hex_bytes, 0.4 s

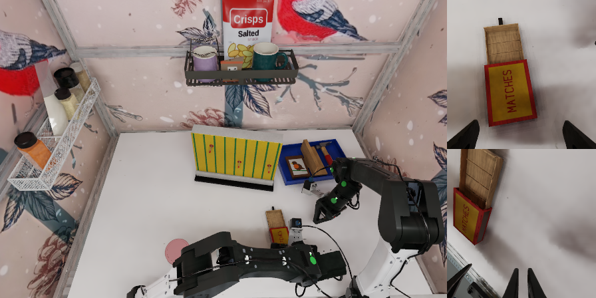R 314 832 389, -39 89 -23, 74 46 50, 11. L 204 834 294, 5 79 62, 100 -1 -7, 89. Camera 888, -1 76 65, 100 1 0

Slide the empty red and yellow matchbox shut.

800800800800800800E4E7F97FF81380680B7FF0FE
